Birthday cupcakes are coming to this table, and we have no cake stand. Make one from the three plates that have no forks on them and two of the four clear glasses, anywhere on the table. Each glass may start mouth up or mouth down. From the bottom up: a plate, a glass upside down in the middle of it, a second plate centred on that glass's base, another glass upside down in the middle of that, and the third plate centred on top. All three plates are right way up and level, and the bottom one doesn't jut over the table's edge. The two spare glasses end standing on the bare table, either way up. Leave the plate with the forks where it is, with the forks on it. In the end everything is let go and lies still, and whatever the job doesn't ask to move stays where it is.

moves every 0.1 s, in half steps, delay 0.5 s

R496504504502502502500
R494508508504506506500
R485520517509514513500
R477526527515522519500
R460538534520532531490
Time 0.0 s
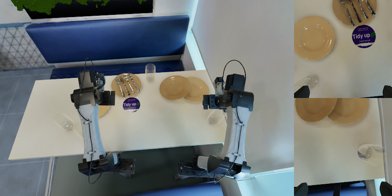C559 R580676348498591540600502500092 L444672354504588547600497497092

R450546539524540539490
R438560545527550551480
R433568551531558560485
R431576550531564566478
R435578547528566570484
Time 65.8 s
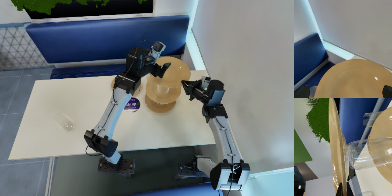C559 R543665375439520576509598482003 L518636387569526567568507427092

R500504502
R500504502
R500504502
R500504502
R500504502
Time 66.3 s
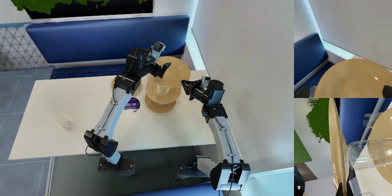C559 R543665375439520577510598483003 L518636387569526567568507427092

R492504502
R484506501
R478508501
R478510503
R484514503
R492518504
R500522504
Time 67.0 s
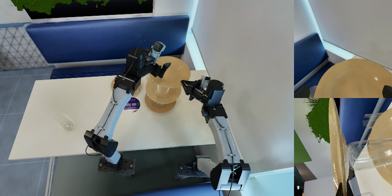C559 R541665375439520577511598483003 L518636387569526567568507427092

R502520504
R502512502498502504539
R502506502498502504539
R502508500496502502523
R502512498494502502500
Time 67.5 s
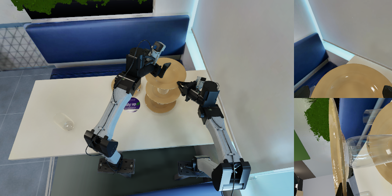C559 R537668375438521576512598483003 L518636387569526567568507427092

R502512500494502502500
R502512500494502502500
R509508490494502502500
R513506483
R526492467
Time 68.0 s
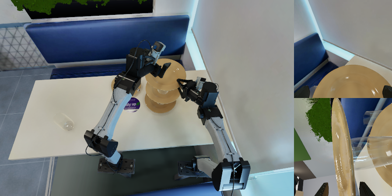C559 R537668376439519577512598485041 L518636387569526567568507427092

R532480456
R549472438502500502532
R556474427504496500532
R552478427504494498535
R537480434504492498521
R523486451504490498510
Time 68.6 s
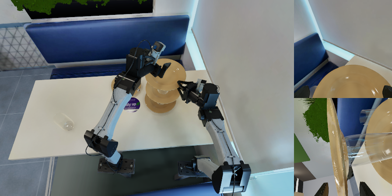C559 R539669372440521577511598481041 L518636387569526567568507427092

R514488467506492498500
R505490480506492498500
R501494488504494498500
R500498494
R502500496
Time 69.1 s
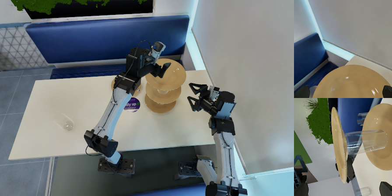C559 R551664358441521578509598480092 L518636387569526567568507427092

R504500496
R504500496
hold
hold
hold
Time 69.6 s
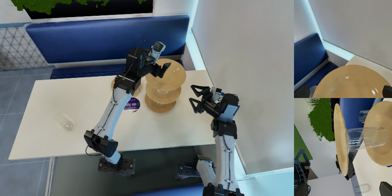C559 R551663357439520577510598483092 L518636387569526567568507427092

hold
hold
hold
hold
hold
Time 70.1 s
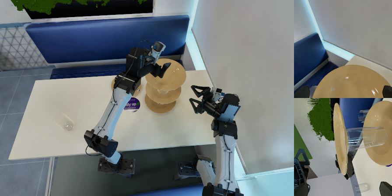C559 R552663356439520577510598483092 L518636387569526567568507427092

hold
hold
hold
hold
hold
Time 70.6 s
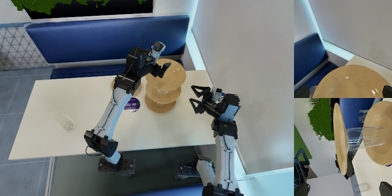C559 R552663356439520577510598483092 L518636387569526567568507427092

hold
hold
hold
hold
hold
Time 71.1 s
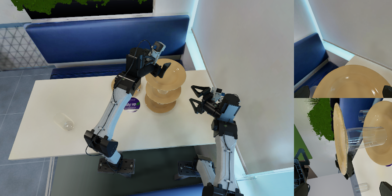C559 R552663356439520577510598483092 L518636387569526567568507427092

done
